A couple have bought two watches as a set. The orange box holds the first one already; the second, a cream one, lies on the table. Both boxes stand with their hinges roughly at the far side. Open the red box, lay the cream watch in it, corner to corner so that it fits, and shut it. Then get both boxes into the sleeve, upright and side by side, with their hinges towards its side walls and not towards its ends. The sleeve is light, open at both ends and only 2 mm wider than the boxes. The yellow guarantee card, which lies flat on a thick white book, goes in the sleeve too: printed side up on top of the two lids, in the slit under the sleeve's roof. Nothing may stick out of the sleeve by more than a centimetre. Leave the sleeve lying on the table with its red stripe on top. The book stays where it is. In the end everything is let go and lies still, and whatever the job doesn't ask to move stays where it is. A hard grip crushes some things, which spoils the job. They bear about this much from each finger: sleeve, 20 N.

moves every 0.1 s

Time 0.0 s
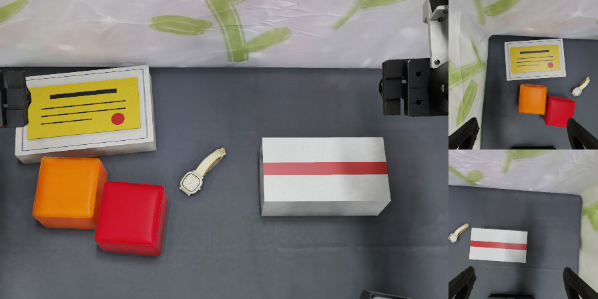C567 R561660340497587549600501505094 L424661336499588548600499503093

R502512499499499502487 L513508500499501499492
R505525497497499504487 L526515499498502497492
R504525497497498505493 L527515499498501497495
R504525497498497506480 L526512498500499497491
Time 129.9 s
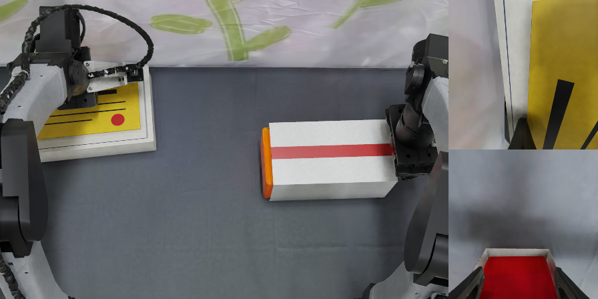C567 R574723340508600499503499400075 L434728380494589545510546412000

L506506459486502498500
L506506462487502498500
L506506463488502498500
L506505464488502498500
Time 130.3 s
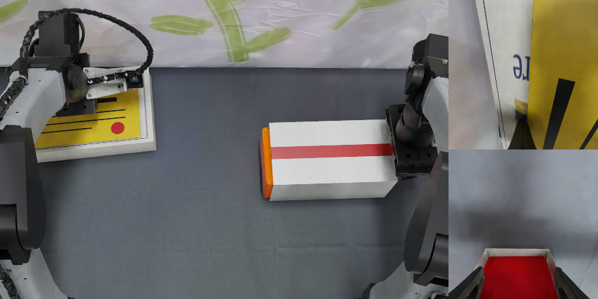C567 R574723340508600499503499400075 L434728376494590543510543410000

L506505464489502498500
L507505467489502498500
L506505469489502498500
L506505473490502498500
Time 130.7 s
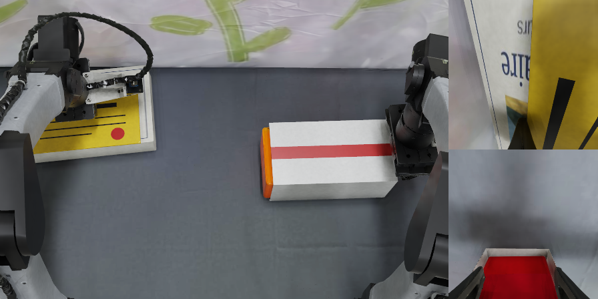C567 R574723340508600499503499400075 L435728373494591541510542410000

L506505474490502498500
L506505474490502498500
L506505474490502498500
L505505476491501499500
L504505480492501499500
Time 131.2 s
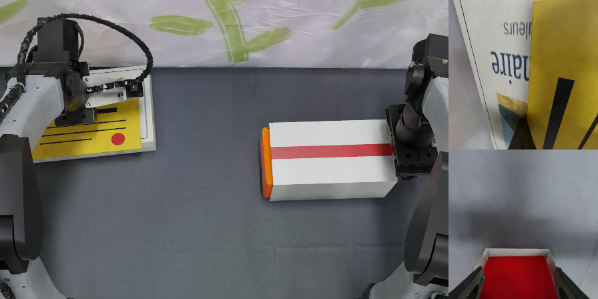C567 R574723340508600499503499400075 L435728370495592539510539409000

L503505484493501499500
L502505486494501499500
L502505488494501500500
L502505489495501500500
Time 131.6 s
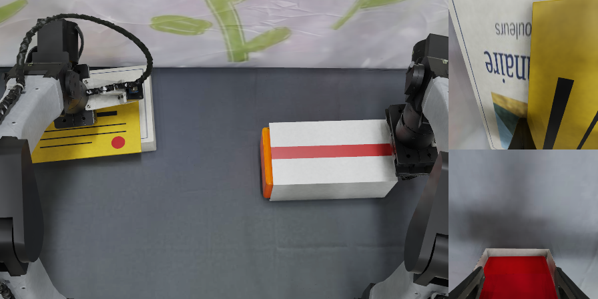C567 R574723340508600499503499400075 L435728369496593537510537408000

L501505491496501500500
L501505493496501500500
L501505494497500500500
L501504495
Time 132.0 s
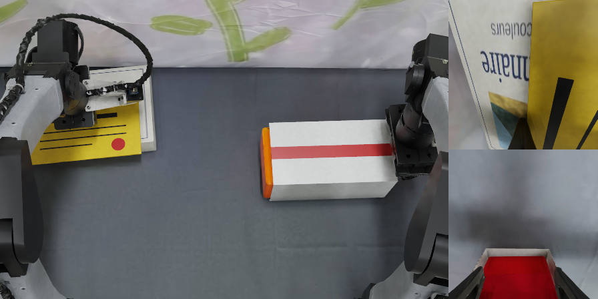C567 R574723340508600499503499400075 L435728368496593536510536407000

L501504495
L501504498
L500504501499500500500
L500504504
L500504507500500500500
L500504507
L500504508
L500498512503500501500
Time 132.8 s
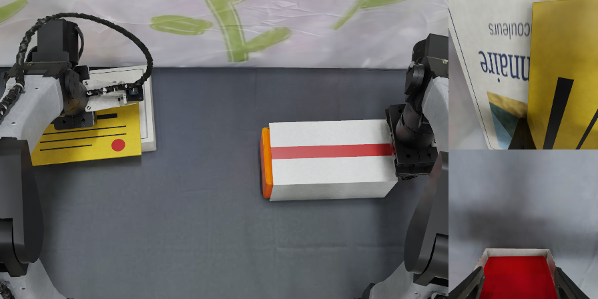C567 R574723340508600499503499400075 L435728368496594535510535407000

L499492516505500501500
L499481516510500501500
L499469516514500502500
L499458516518500502500
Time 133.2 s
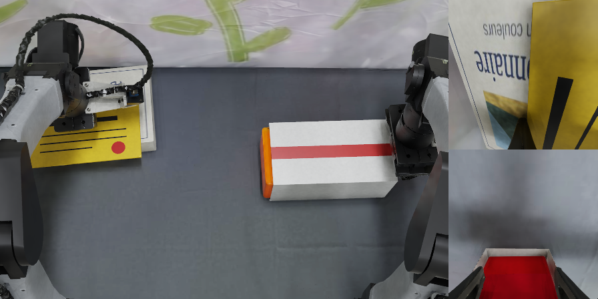C567 R574723340508600499503499400075 L436727366496594534510534407000

L499447519523500502500
L497451526523500502500
L496459531521500502500
L497469524521499503506
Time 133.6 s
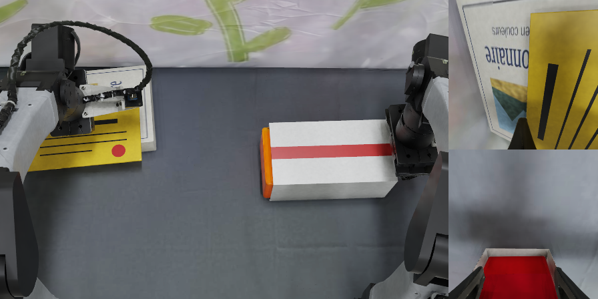C567 R574723340508600499503499400075 L436721362496592538510538408000

L498473515523499504506
L499472506527498504508
L499465507531497505506
L498462510535496505506
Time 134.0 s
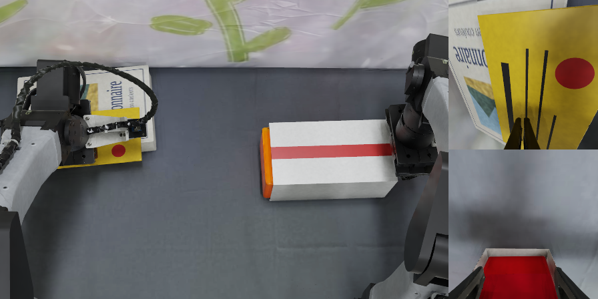C567 R574723340508600499503499400075 L438724351495590542507543410005

L498461511536495505500
L498461510536495504505
L498460509536494504500
L498459509536494503505
